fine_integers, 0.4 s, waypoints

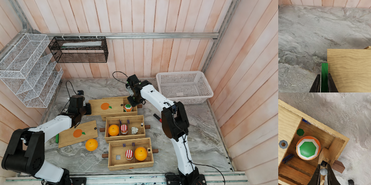R 438 -46 96, 28 18 -94, 54 -84 0, 12. L 419 264 98, 76 6 -65, 7 -100 -1, 11. Camera -119 -62 882, 63 -1 -77, -2 -100 0
43826,-4584,9575,-28822,-8496,-4880,1168,41882,26391,9834,-28198,-1002,-12963,1091

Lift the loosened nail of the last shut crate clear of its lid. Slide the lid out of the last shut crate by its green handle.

43532,-4677,9961,-28691,-8573,-5023,510,41366,31513,9996,-28293,-353,-13218,444
